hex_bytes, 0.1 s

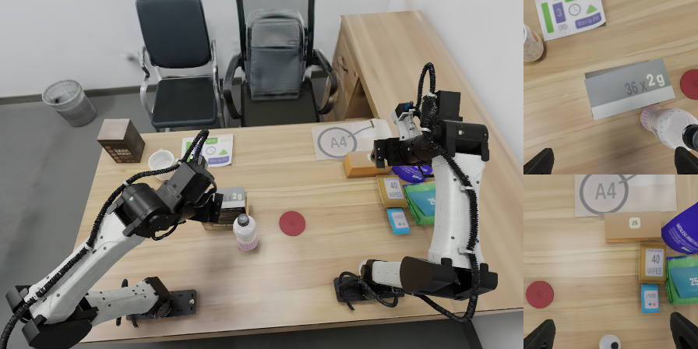R 327 602 410, -5 88 46, 100 2 7, 94. L -169 640 304, 9 85 52, 98 2 -20, 94. Camera 919, -2 86 51, 100 2 0

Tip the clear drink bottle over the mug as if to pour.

80080080080080080000074F90E7FD7CB84585F000
